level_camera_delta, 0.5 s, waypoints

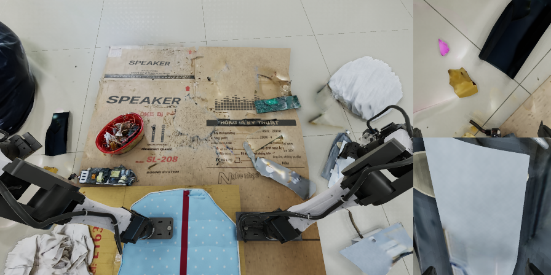R 559 798 244, 1 100 4, 87 1 -49, 70. L -614 658 227, -29 91 29, 70 0 71, 92. Camera 834, -1 92 40, 100 1 0

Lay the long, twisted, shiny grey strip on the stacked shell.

R445418488503534494507 L500500500500500500499
